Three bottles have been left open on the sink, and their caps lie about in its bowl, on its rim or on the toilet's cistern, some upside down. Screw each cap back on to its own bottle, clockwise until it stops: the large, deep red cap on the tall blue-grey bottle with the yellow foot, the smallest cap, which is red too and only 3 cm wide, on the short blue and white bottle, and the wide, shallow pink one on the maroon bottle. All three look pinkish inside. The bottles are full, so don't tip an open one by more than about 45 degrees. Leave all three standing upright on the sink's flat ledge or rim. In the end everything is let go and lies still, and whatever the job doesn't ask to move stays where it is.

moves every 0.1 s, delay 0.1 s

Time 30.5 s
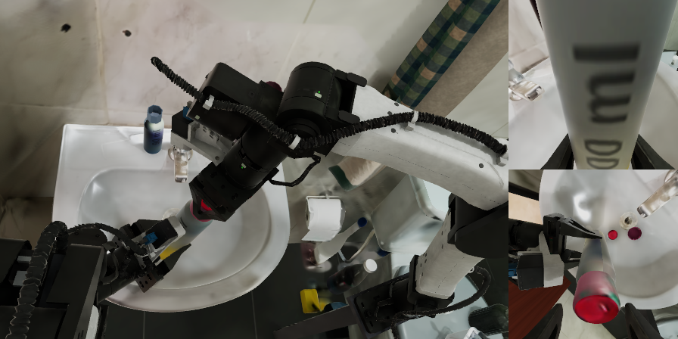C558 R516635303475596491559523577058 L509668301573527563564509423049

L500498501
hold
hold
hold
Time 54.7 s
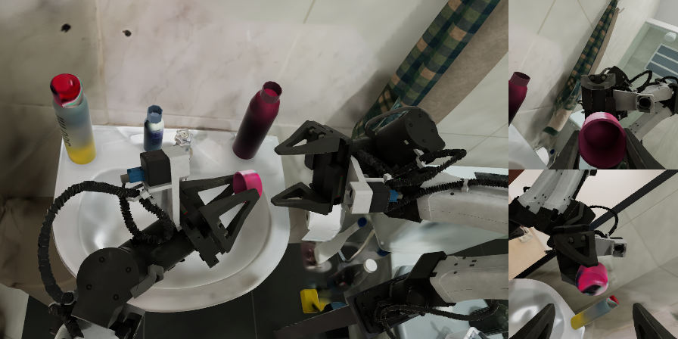C558 R535610304408491461483419556073 L525610299574473561538442428039

hold
R494499501499501500500
R488498503498503499500
R482499502498503499500
R480502497498502498500
R477506494498502497500
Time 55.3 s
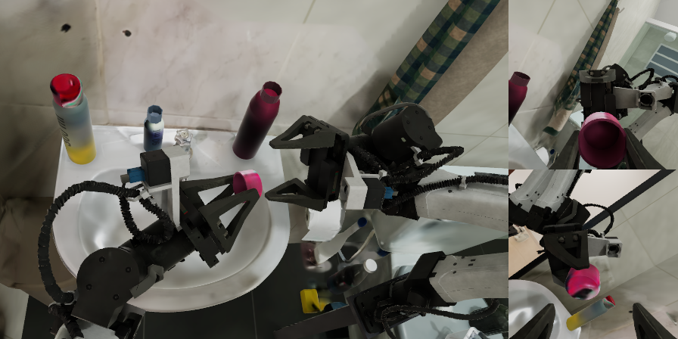C558 R532608304408490462485419557073 L525610299574473561538442428039

R476507492499501497500
R480507491
R486507492502500499500
R494507494
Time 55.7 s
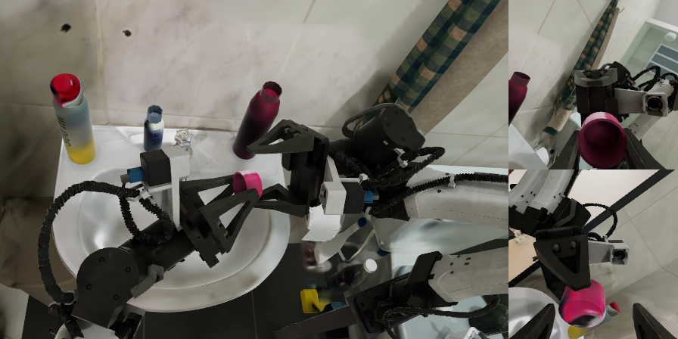C558 R525609301408491462484420558073 L525610299574473561538442428039

R499506495502499500500
R500504496
R501504496
R501504496
R501504496
R501504497
R501504496
R501504496
